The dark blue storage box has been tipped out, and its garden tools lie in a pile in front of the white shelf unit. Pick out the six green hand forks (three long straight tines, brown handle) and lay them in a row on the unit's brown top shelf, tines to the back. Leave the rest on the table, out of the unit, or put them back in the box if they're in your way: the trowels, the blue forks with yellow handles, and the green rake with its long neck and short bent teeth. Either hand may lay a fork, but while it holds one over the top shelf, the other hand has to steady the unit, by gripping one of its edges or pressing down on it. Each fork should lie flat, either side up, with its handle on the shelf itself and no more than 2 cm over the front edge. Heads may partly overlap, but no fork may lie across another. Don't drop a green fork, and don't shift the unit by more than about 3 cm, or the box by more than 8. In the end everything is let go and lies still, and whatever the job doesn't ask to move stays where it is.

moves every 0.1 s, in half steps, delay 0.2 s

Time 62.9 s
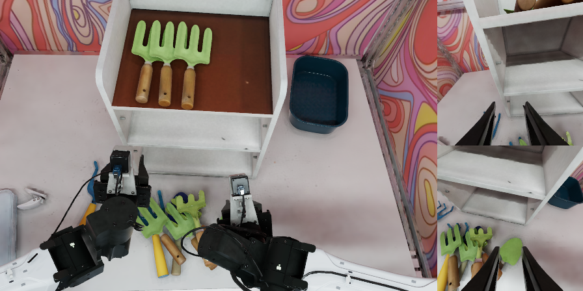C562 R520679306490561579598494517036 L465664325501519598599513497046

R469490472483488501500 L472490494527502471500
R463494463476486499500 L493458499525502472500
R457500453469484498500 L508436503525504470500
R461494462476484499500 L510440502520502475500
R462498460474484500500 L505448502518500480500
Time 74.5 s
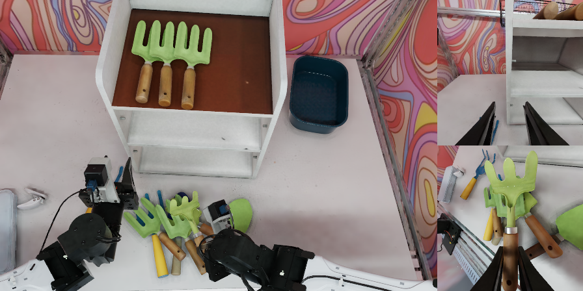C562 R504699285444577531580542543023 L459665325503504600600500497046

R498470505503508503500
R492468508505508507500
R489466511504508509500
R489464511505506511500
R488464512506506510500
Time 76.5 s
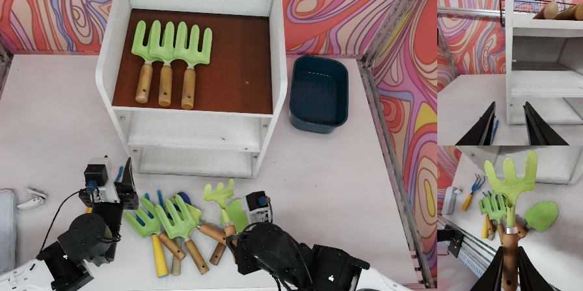C562 R520688289449576540586542530023 L459665325503504600600500497046

R572518492491504484500
R570518491491502482500
R572516492489502483500
R586508499489506485500
R560502494494500490500
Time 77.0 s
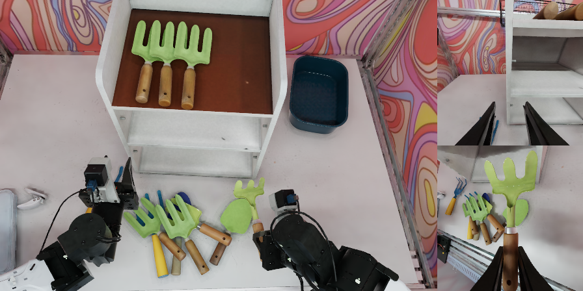C562 R535689291460580544592535519023 L459665325503504600600500497046

R552506496492494490500
R555512501491492489500
R571514514491498489500
R544510506494492492500
R511528517493482494500
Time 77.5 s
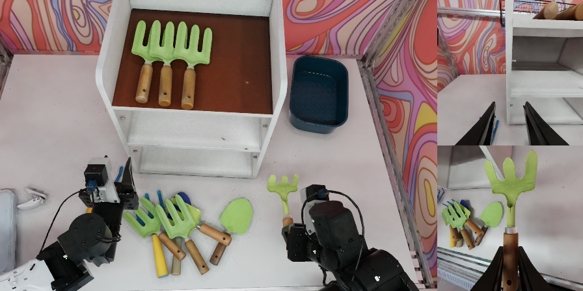C562 R552690295473584546596528504023 L459665325503504600600500497046

R491544532496478495500
R494558548496484495500
R484570556498488496500
R474566558504488498500
R470558558509488501500
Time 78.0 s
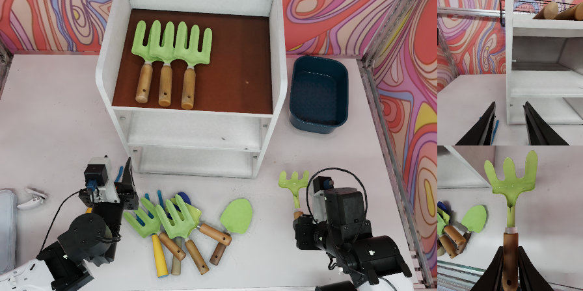C562 R558696300480589541598521503023 L459665325503504600600500497046

R473546550509490501500
R481540538510494502500
R487536525510496502500
R490538513505496502500
R492536506
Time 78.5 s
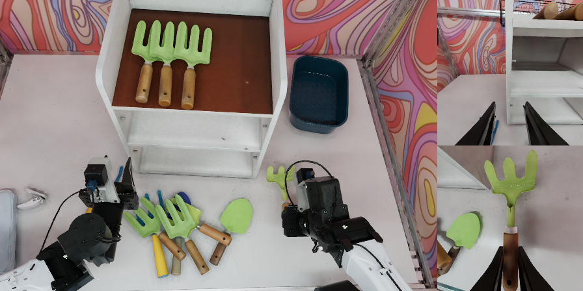C562 R554706308479589540598519508023 L459665325503504600600500497046

R493532503
R494530500
R495532498
R496532495
R495532493
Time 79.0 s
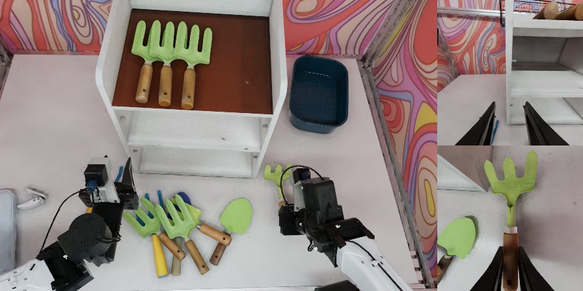C562 R554711310479588542598519509023 L459665325503504600600500497046

R495526493
R495520493
R496516491
R497516488
R497518488
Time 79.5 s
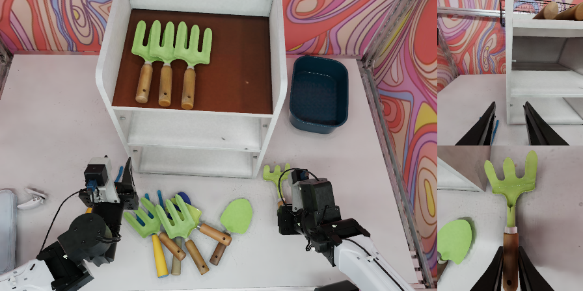C562 R553713311479588543598519509023 L459665325503504600600500497046

R496518486
R497516488
R497508493
R498504496
R498504494
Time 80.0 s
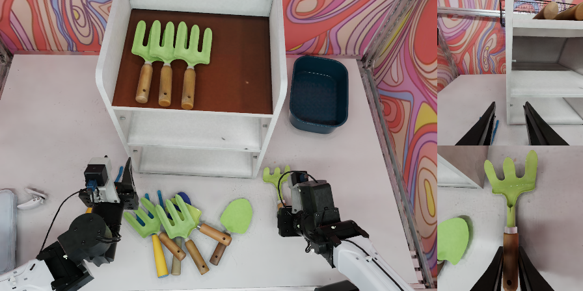C562 R554714310479588542598519509023 L459665325503504600600500497046

R498504494
R498504494
R498504494
R500504494
R500504494
R500504494
R500504496
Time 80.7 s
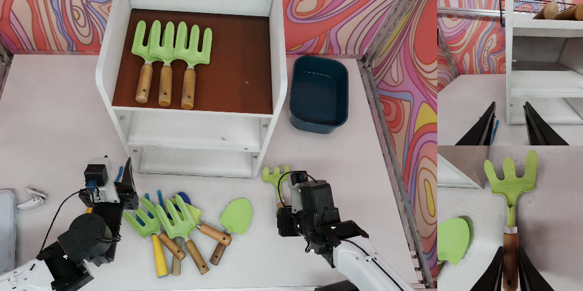C562 R553715311478588543598519509023 L459665325503504600600500497046

R500502496
R500502496
R500502496
R500502496
R500502496
R502502495
R502502495
R500502496
R501498497497500499519
R500492500497500499519
R500480506502502499512
R499466518507502501500
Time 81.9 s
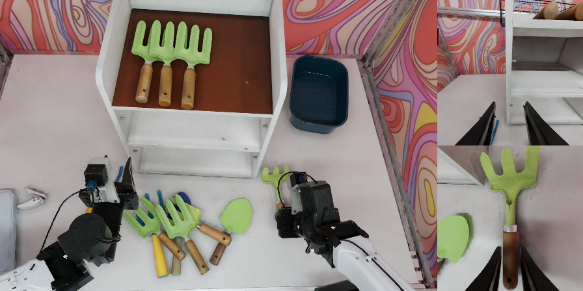C562 R553715309478589540598520510035 L459665325503504600600500497046

R499446518509502501500
R497426525512502502500
R490394517516500502500
R482376503518496501500
R463374472520492501500
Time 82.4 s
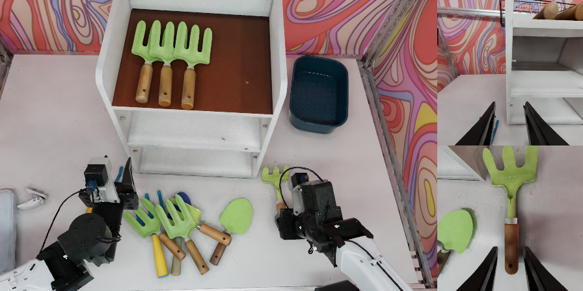C562 R553711307478590537598520510041 L459665325503504600600500497046

R451382451520490501500
R445422445517492499500
R446454458517498499500
R445472473519502503500
R464474496519510505500
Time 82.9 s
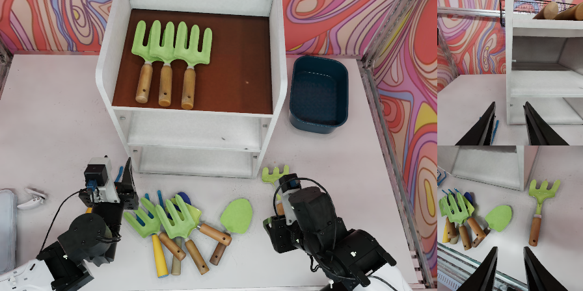C562 R541691298468585542593521530041 L459665325503504600600500497046

R458478504521512509500
R446484505524510512500
R426490498527502513500
R439486510524506516500
R434482514525508520500
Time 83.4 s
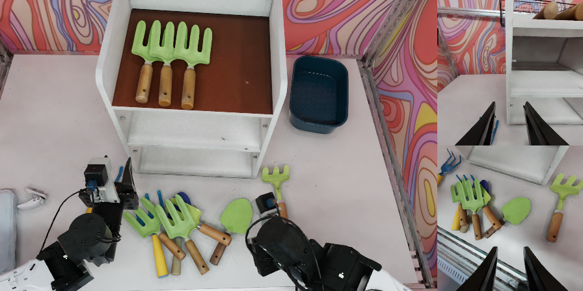C562 R531692288465584541590518540041 L459665325503504600600500497046

R426480514527506523500
R410484503527500523500
R423482508524504522500
R429476512523506525500
R434472514521506526500
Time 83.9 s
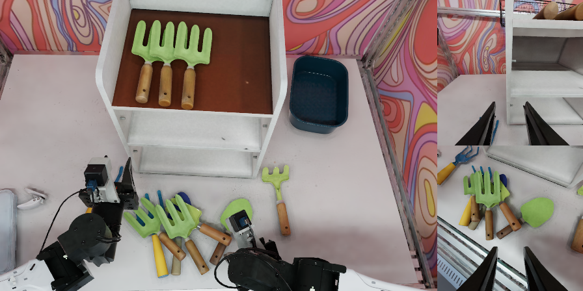C562 R519697283461582543585514550041 L459665325503504600600500497046

R438470513520506527500
R444474512518506523500
R452472514515506522500
R456472514515506522500
R460472514513508521500
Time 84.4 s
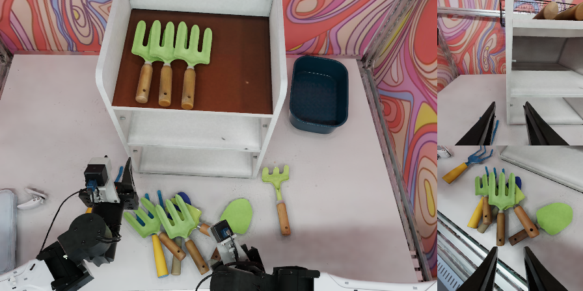C562 R511699281457578545582514555041 L459665325503504600600500497046

R462472513513508521500
R464474513512508519500
R464472513512506519500
R467470514512508519500
R472470516512508519500
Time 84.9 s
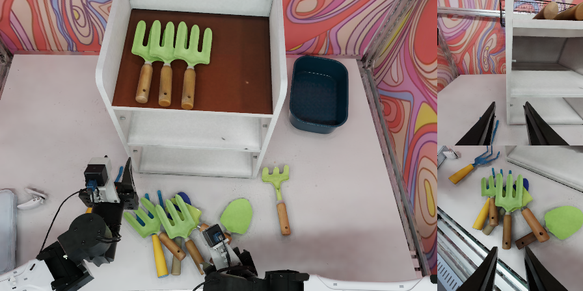C562 R507700279454576546581514557041 L459665325503504600600500497046

R477468518511510517500
R480468519509510518500
R482470518509510516500
R482470518509510516500
R485474515508508514500
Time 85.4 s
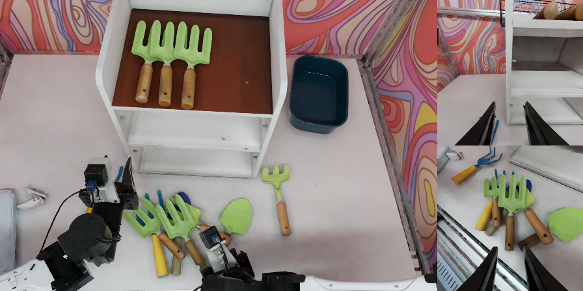C562 R505700279453575547580515558041 L459665325503504600600500497046

R488478512506506510500
R490484506503504507500
R493488503
R496492500
R496494500
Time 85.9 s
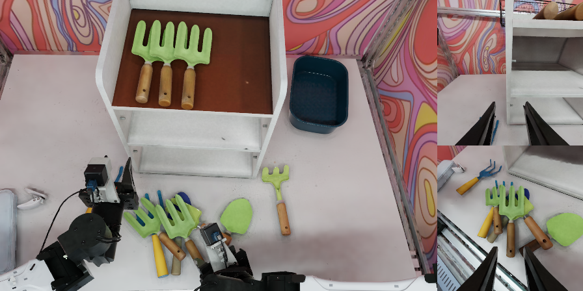C562 R504697281451570551582517555041 L459665325503504600600500497046

R497494499
R497496499
hold
hold
hold
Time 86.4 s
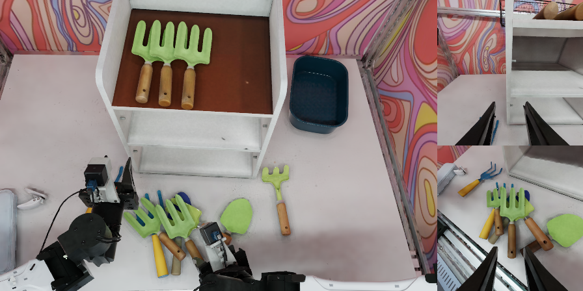C562 R503696282450570552582518555041 L459665325503504600600500497046

R497508499499500492500 L502500521
R494518500498500484500 L503498540
R488534503499502470496 L505496565501500497495
R491552504496502458500 L506488578503504497495
R496572506496504458500 L510486576505506496492
R500584511497504462500 L514484570505508496492
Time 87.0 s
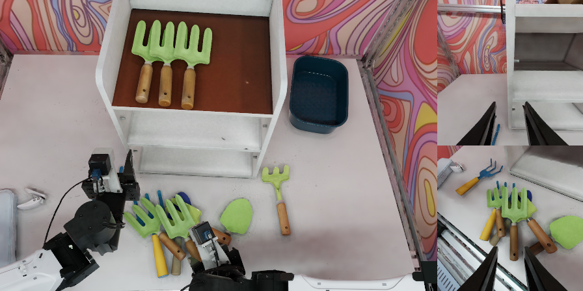C562 R500698282455573551583512555039 L458667331500507600600502499043

R507580512498504475500 L516484543505510496494
R505566513498502486500 L514486522506508498500
R500548515 L509488505506506498500
R503548512 L505490502
R509544507500498496495 L503492503504502498495
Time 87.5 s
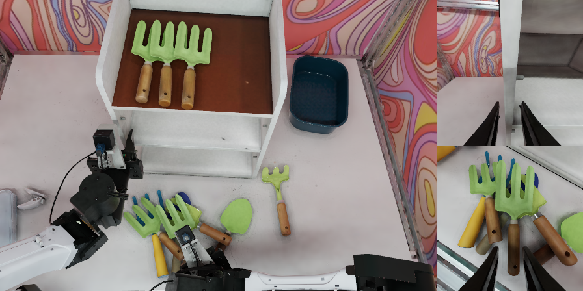C562 R498710283469580551585499553038 L459666342502506600600500498034

R514536503500498494495 L503494503502502499495
R515524500500498494492 L501496502502502499492
R517524499499498492492 L501498502502500499492
R519524499498498490492 L499498503500500500492
R522526500498498490492 L498500501500500500492
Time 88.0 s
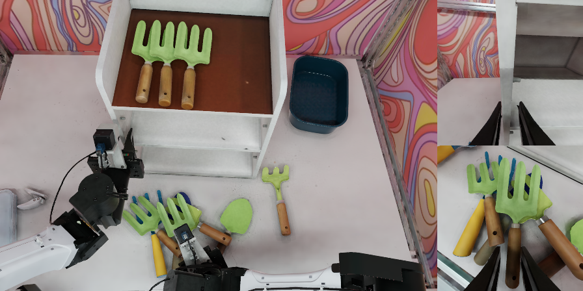C562 R496712284467579552585501552030 L460665342504505600600499496026

R521522498498498490492 L500500500500500500492
R514516498497498493492 L502500499500500500492
R516516496497498493495 L504500498500502500493
R516516496497498493495 L506500500500502500494
R516516496497500493506 L506500500500504500495
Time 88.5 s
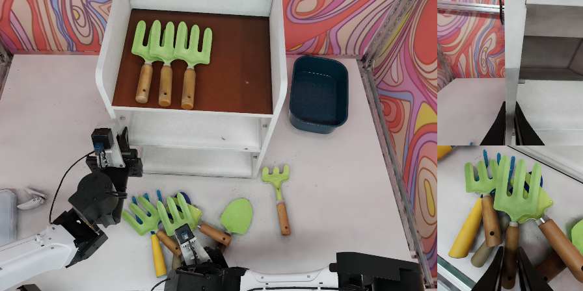C562 R496713285467579552585500553022 L459665342502505600600499498013

R516514496496500491500 L506500500500504500495
R517514495496500491500 L504500500500502500495
R517496495496500491500 L506500500500502500506
R516476496497500493500 L504498500
R517448493497500493500
R513418490 L504500500
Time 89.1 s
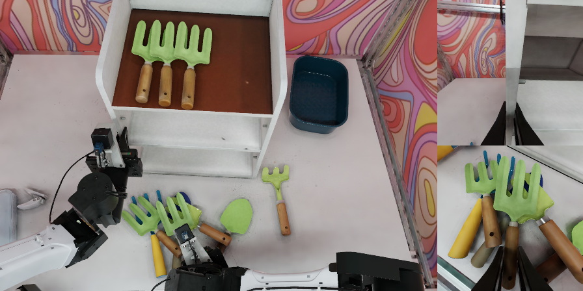C562 R497713285468579552585500553022 L459665342502505600600499498012

R500416494
R490406496501500508500
R490410496504502509500 L504498500
R490412496504502509500
R485414495503502512500
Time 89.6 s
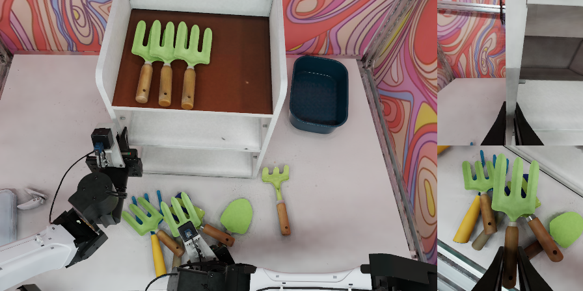C562 R502706284474583549584494554022 L459665342502505600600499498012

R484430498504504514500
R487436499504504514500
R484440498504504516500
R480436499505504517500 L504500500
R476432499506504519500
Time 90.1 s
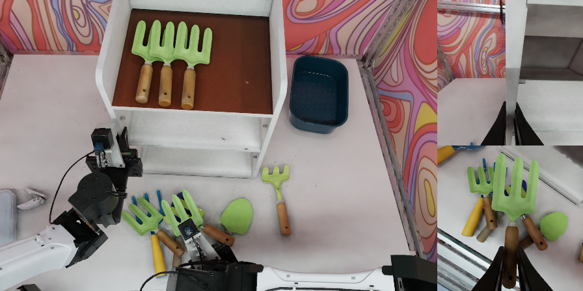C562 R503699283477584549584492554022 L459665342502505600600499498012

R477432501506504519500
R477438501506504519500
R477440503506504519500
R477438503506504519500
R477440503506504519500
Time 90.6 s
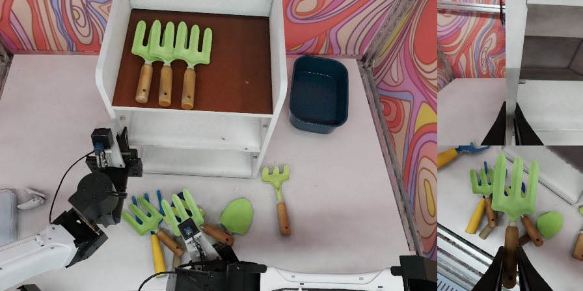C562 R503695282477584548584492554022 L459665342502505600600499498012

R476444504507504521500
R476450504506504519500
R476452504506504519500 L504500500
R476452504506504519500
R474452504507504521500
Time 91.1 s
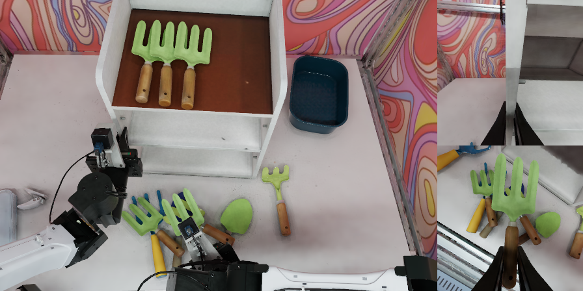C562 R504694282477585548583491554022 L459665342502505600600499498012

R478456505506504519500
R485470506505504513500 L504500500
R492486506505502507500
R495496504
hold
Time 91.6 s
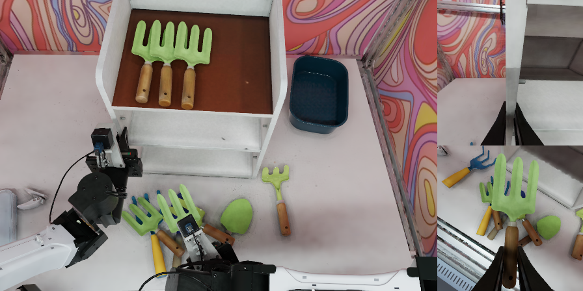C562 R501688282471582550585497553022 L459665342502505600600499498012

hold
L504500500
hold
hold
R502504499
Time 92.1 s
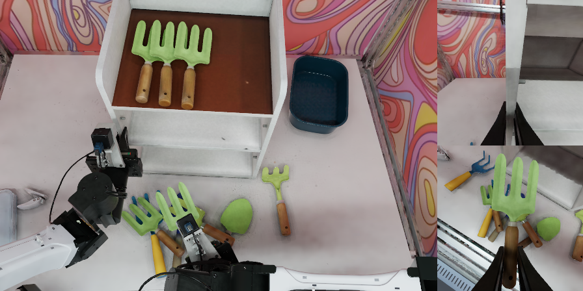C562 R500688282470581551585498553021 L459665342502505600600499498012

R503478503503504501500
R506450508508508503500
R507408517514516507500
R512376523518522512500
R520362527522526512500 L504500500
R529362529524530510500 L504498500
R536370535524530505500
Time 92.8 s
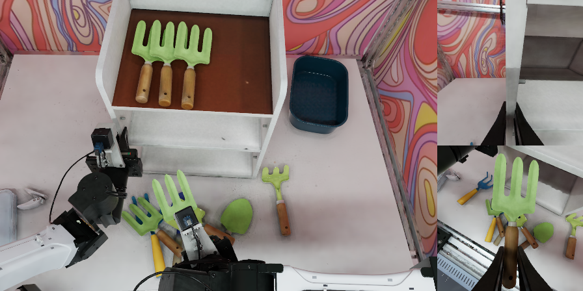C562 R498673284468575558588501548021 L459665342502505600600499498012

R537374541523532503500 L504500500
R535386553521532498500
R533394564520532496500
R534404583517532493500
R533412597516532491500
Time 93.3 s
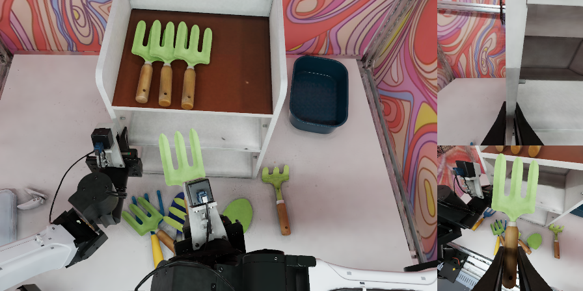C562 R499644290470562572594507533021 L459665342502505600600499498012

R529436596511526489500
R522458590506518484500
R515474583504512483500
R508482583499508483500
R502488584496506486500
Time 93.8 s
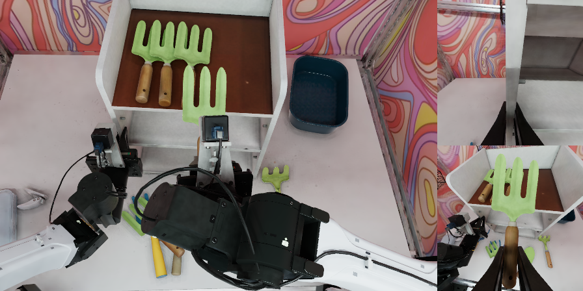C562 R503627309484555582599508514021 L459665342502505600600499498012

R500494584493506488500
R496496584491504489500 L504498500
R493498583492502490500
R495502582489502489500
R497514581489500489500
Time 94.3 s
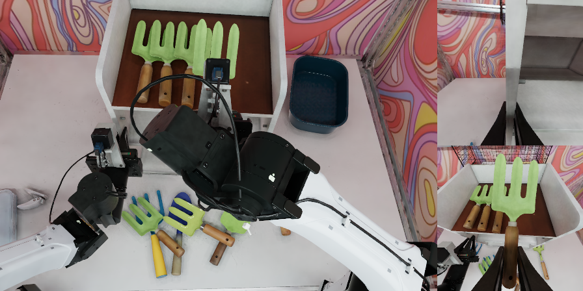C562 R504621328495554584600504503021 L459665342502505600600499498012

R495524582489500489500
R497534571487498490500
R492544553490496491500
R490552534491494495500 L504500500
R488552522492492497500
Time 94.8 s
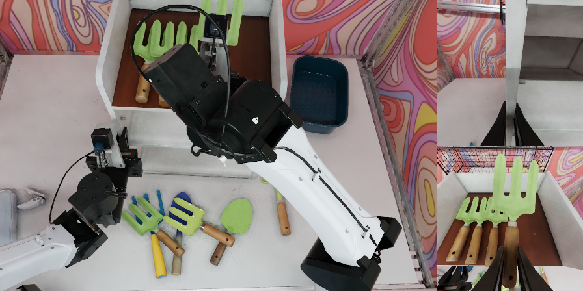C562 R505621344502556583600501497021 L459665342502505600600499498012

R491536519497492503500
R495512513502494510500
R499508507501494508500
R496512506500496506500 L504500500
R494518507498496505500
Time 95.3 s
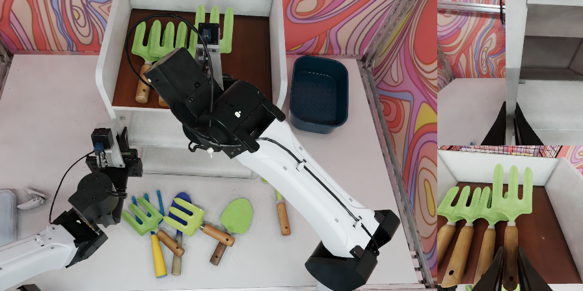C562 R505630348504559581600497498021 L459665342502505600600499498012

R495524504497496503500 L504500500
R497528503496496502500
R496526502496496500500
R498522501494496500500
R500518500493496499500 L504498500
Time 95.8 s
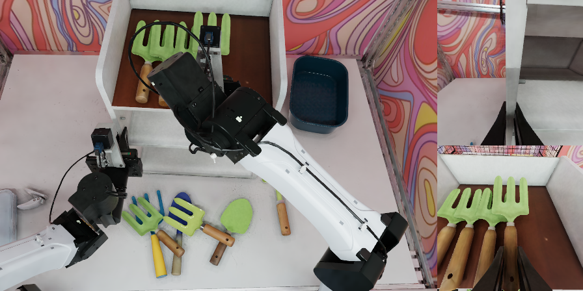C562 R504632349502557582600500498021 L459665342502505600600499498012

R500518500493496499500
R500516500493496499500
R500516500493496499500
R500516500493496499500
R499516498495496498500
R499514498495496498500
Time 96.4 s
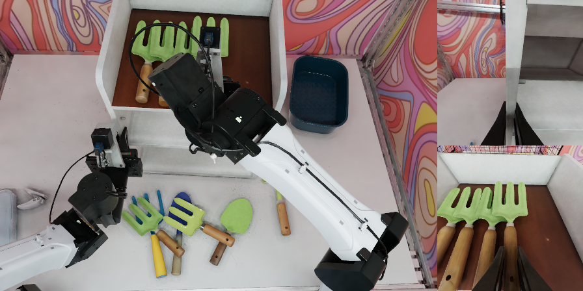C562 R504632349501557582600500498021 L459665342502505600600499498012

R499512498
R499512498
R500510496 L504498500
R501508497
R501508497
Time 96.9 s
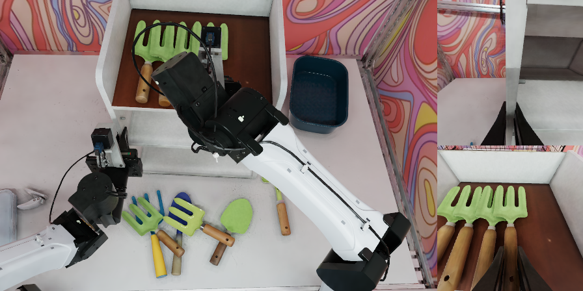C562 R504633349500558581600501500021 L459665342502505600600499498012

R501508497
R501508497
R501508497
R501508497
R501506497
R499506498
R500492500504500498514
R500480504506500498513
R500452511517502499508
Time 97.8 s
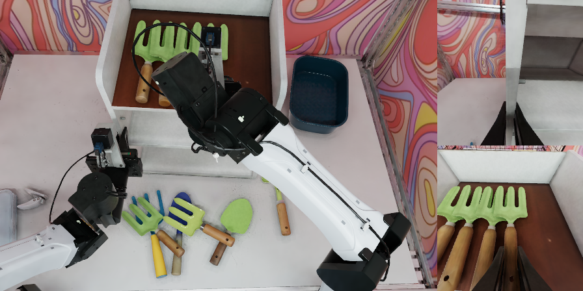C562 R504633349500559581600500500023 L459665342502505600600499498012

R498418520533502506500
R497400525542504508500
R496384528550504510500
R498376494551506513500
R501370461552506515500 L504500500
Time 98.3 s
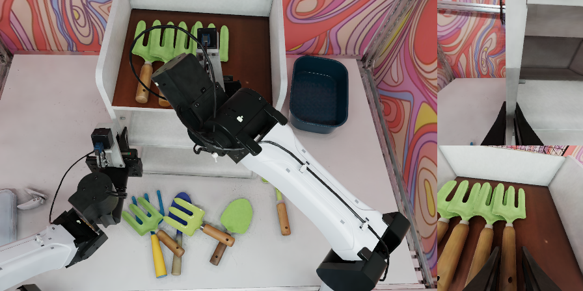C562 R505633350502557582600492502033 L459665342502505600600499498012

R504384431544506518500
R508402421536508520500
R511422422528510521500
R513438449521514519500
R510472457512508514500
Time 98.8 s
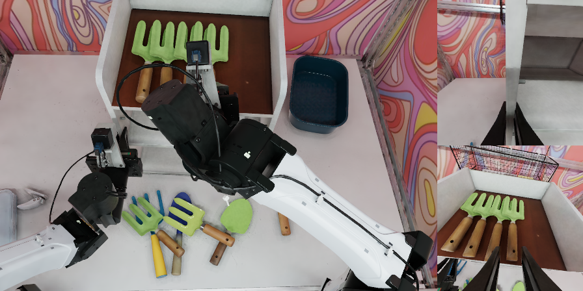C562 R502624339499543590599490506033 L459665342502505600600499498012

R508498458507502512500
R505514448502494510500
R495516446500488511500
R489516453497484514500
R485524459495482515500
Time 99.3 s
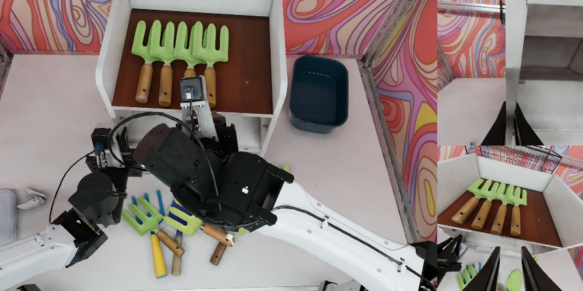C562 R502631328497546589598484511033 L459665342502505600600499498012

R477528460493480514500
R469528461494478516500
R462526461494476516500
R462528461493476514505 L504500500
R458524461493476514505
